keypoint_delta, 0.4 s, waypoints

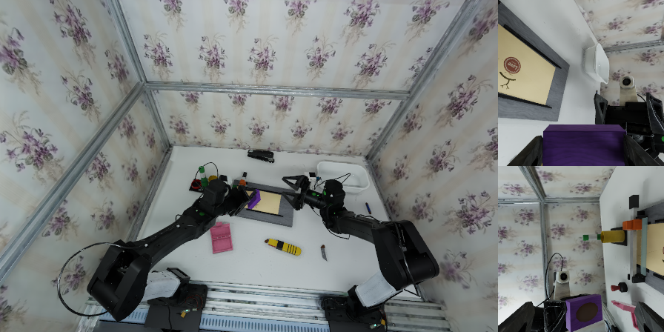R 152 692 484, -85 12 52, 10 99 -7, 87. L 12 697 442, 73 41 54, 44 -89 8, 70. Camera 889, 1 76 65, 100 -1 0

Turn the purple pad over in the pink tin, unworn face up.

R500500500500496500500504500 L487515448461604500409547487
